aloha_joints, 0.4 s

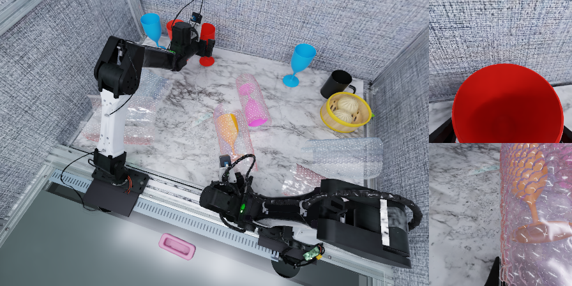R joints 90 84 20 8 49 46, 127 -45 40, 76 37 -54, 46 -89 3, 2. L joints -9 132 89 25 0 0, 641 204 129, 95 -15 -29, -15 -99 0, 92. Camera -91 -80 710, 41 13 -90, 30 -95 0
[-0.154, 2.303, 1.555, 0.445, -0.006, -0.004, 1.00, 1.579, 1.473, 0.357, 0.136, 0.852, 0.809, 0.03]

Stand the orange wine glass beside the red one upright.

[-0.156, 2.024, 1.310, 0.407, -0.008, -0.001, 1.00, 1.587, 1.456, 0.388, 0.081, 0.830, 0.829, 0.00]
